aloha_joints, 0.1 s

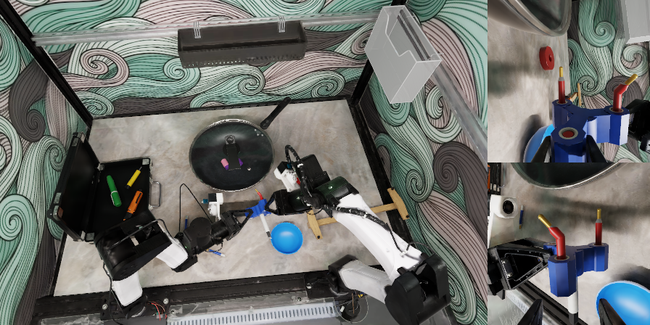R joints 23 66 50 -48 -28 21, 208 -130 160, 18 58 -79, 20 -81 -55, 45. L joints -57 107 22 76 4 -81, 216 -51 100, 48 -86 -17, -5 -22 97, 26. Camera -116 -31 968, 52 -2 -86, -9 -100 -3
[-0.996, 1.874, 0.383, 1.319, 0.067, -1.406, 0.28, 0.407, 1.151, 0.866, -0.838, -0.496, 0.370, 0.49]

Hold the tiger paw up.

[-0.996, 1.874, 0.383, 1.319, 0.067, -1.406, 0.00, 0.405, 1.138, 0.876, -0.803, -0.492, 0.374, 0.49]
